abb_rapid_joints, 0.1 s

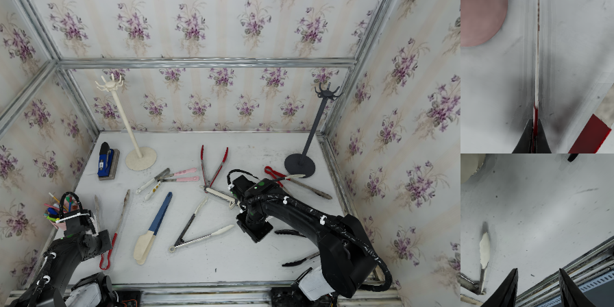R joints 37 86 60 -66 -5 87, 182 -146 97, -6 6 -100, -76 -66 1, 42. L joints 21 56 19 -32 -2 -3, 180 375 20, 33 16 -93, 41 -91 -1, 3. Camera -136 -58 891, 65 -2 -76, -2 -100 2
T_ROB_R: MoveAbsJ [37.0,85.9,60.2,-65.8,-5.2,86.6], vmax, fine, tool0;
T_ROB_R: g_MoveTo 41.7;
T_ROB_L: MoveAbsJ [20.6,56.0,19.3,-31.7,-1.7,-3.2], vmax, fine, tool0;
T_ROB_L: g_MoveTo 3.1;

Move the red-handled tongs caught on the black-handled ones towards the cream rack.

T_ROB_R: MoveAbsJ [40.4,91.6,65.5,-63.9,-3.5,88.2], vmax, fine, tool0;
T_ROB_R: g_MoveTo 42.5;
T_ROB_L: MoveAbsJ [20.5,56.2,17.5,-30.1,-1.9,-3.2], vmax, fine, tool0;
T_ROB_L: g_MoveTo 0.0;
